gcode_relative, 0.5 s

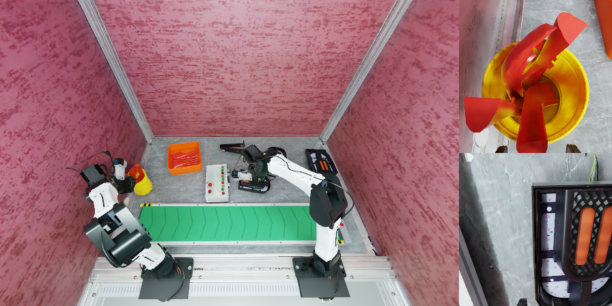R 333 -61 106, 13 7 -99, 98 -14 12, 16. L 321 514 147, 64 3 -77, 9 -99 4, 39. Camera -120 67 892, 64 -1 -77, -1 -100 1

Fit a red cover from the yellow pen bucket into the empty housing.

T1 G91 G1 X0.0 Y0.0 Z0.0 A0.0 B0.0 C0.0 S16.3
T2 G91 G1 X3.1 Y0.4 Z-3.2 A0.2 B0.0 C0.5 S26.8
